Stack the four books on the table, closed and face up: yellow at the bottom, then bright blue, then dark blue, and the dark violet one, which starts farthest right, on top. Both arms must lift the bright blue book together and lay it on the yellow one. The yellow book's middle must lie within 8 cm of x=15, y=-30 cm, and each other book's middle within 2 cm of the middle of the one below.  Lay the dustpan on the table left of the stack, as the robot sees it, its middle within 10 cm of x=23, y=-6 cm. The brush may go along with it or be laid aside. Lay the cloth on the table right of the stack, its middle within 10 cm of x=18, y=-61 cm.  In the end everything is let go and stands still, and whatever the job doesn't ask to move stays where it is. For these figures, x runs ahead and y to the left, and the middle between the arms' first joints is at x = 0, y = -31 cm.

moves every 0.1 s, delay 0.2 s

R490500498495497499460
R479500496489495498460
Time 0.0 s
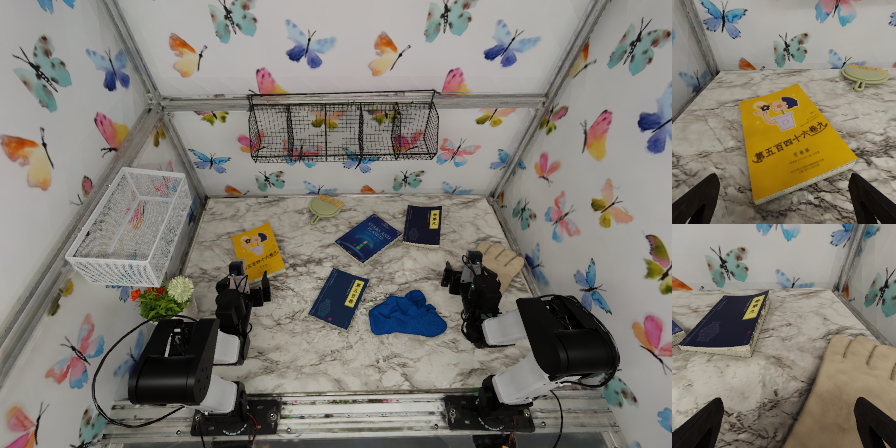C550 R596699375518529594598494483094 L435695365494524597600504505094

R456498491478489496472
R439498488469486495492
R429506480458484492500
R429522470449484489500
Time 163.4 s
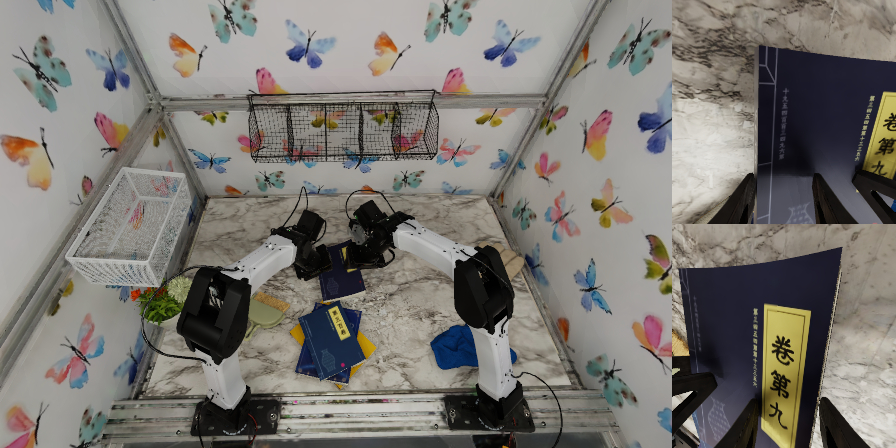C550 R510701371458590507589539524043 L489699367530592525590463525042

R495494486505501500500 L496496475502497500500
R495494487506501499500 L496495477503497500500
R495493488506502499500 L497495478503498500500
R496494488506502499500 L497495478503498500500
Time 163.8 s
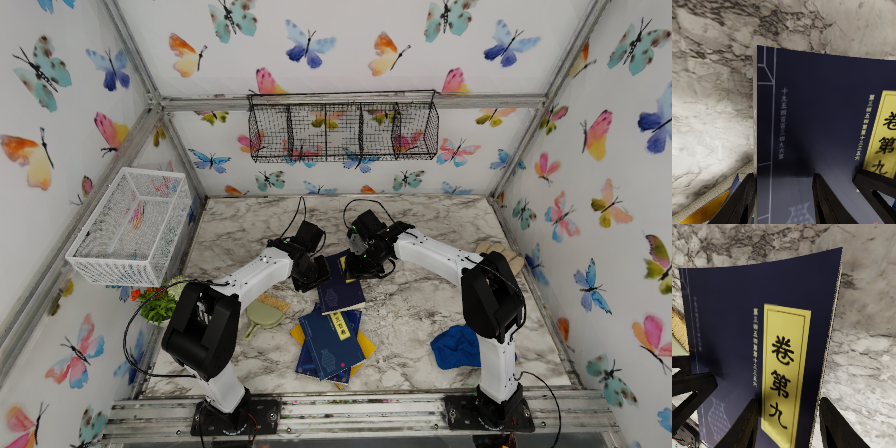C550 R509701362457590505588540525043 L488699358530592525590464526042

R496494489507502500500 L497495479503498499500
R496494489507502500500 L497495479503497499500
R495494490507502500500 L496496480503497499500
R495494491508502500500 L496495481504497499500
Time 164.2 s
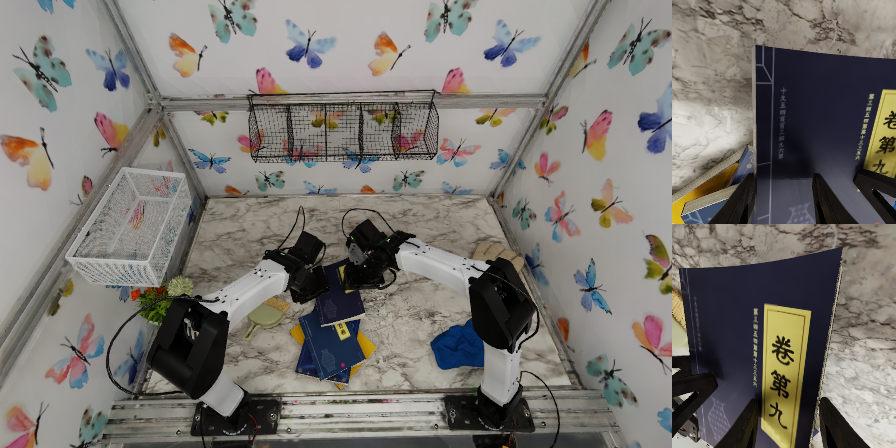C550 R508701354457590504588540526043 L487699350530592524590464526042

R495494491508502500500 L496496481504497500500
R495494491508503500500 L495496481504496500500
R495494493508503500500 L494496481504496499500
R494494493508503500500 L494496481503496499500
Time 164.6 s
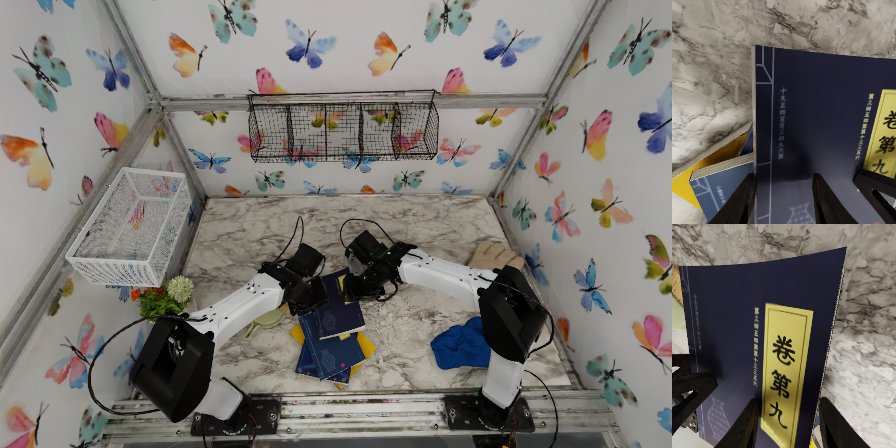C550 R508701345458591503588540526043 L487698341530592524590464525042

R494494493508503501500 L494496482503496500500
R494495494508503501500 L494496482503495500500
R494495494508503501500 L494497482503495500500
R492495495508503501500 L493499483504495500500
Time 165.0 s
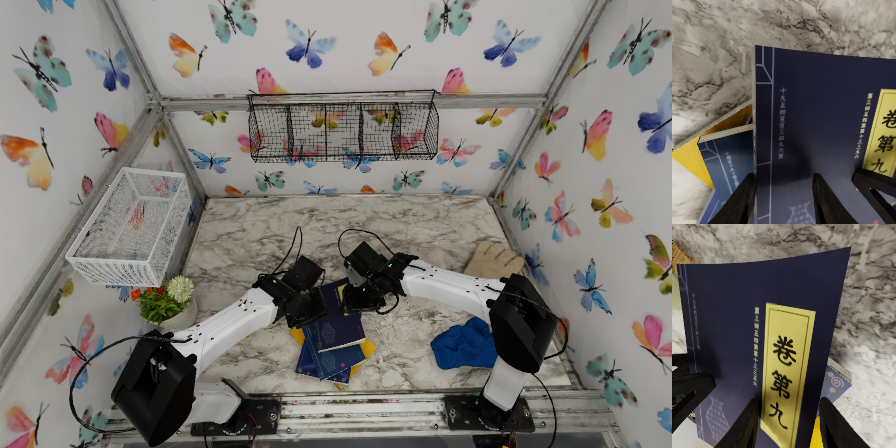C550 R507701337459591503588539527043 L487698333530592524590464525042

R492496497509503501500 L493500484504495500500
R491497500509504502500 L493502487504494500500
R491498503510504503500 L493503490504494500500
R490497507510505503500 L494504494504494501500
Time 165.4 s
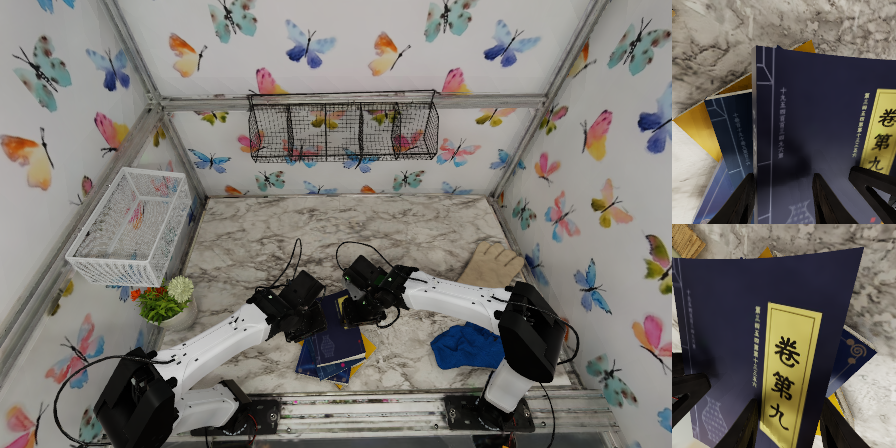C550 R507702328460592500588538528043 L486698325531592524590463525042

R489497510511505503500 L494505497504494501500
R488495514511505504500 L494504500504493501500
R487494516512505505500 L495504502505493500500
R489492519512505505500 L494502505505494500500
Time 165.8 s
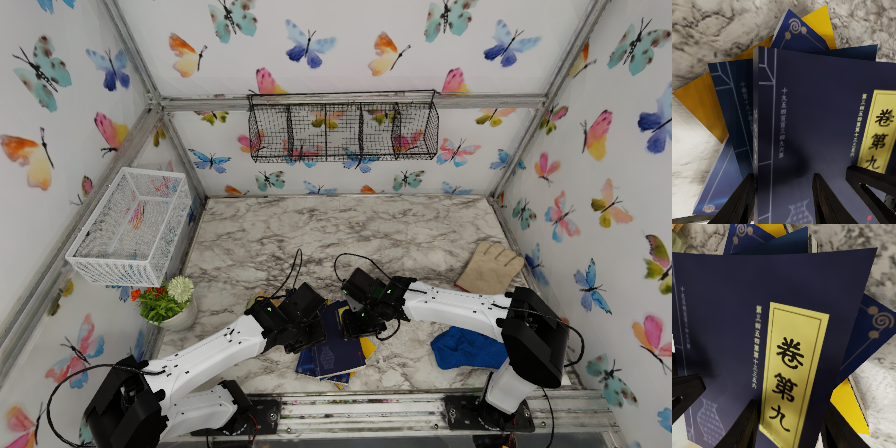C550 R507705323462592499589537528043 L486700320530592523590464526042

R490491521512505505500 L493501506505494500500
R491491523512504505500 L494500508506495500500
R491491524511504504500 L494500509506495500500
R491491524511504504500 L495500510506495501500
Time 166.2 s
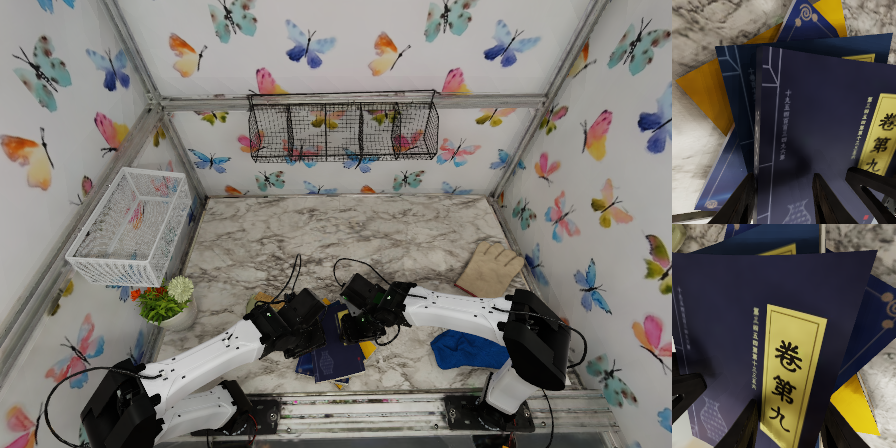C550 R506705321461592500588538528043 L485701318531592523589464527042

R491492524511505504500 L494500510505495501500
R491491524511505504500 L494500510505495501500
R492492523510504503500 L495500510505495501500
R493492520509504503500 L495500509505496500500
